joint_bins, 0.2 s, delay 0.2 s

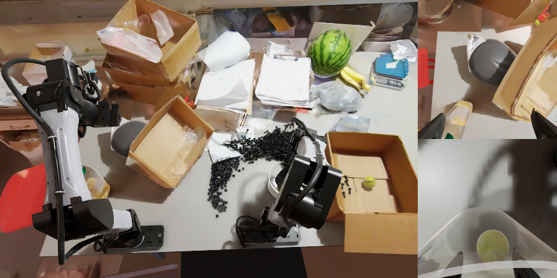R joints -28 79 43 -62 0 108, 154 -309 46, -11 7 -99, -69 71 13, 52. L joints 13 77 99 -84 6 11, 273 280 312, 48 2 -88, 3 -100 -1, 92. Camera -177 -34 865, 55 0 -83, -3 -100 -2

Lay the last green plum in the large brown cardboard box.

128 127 127 128 128 128 146 128 128 128 128 128 128 255
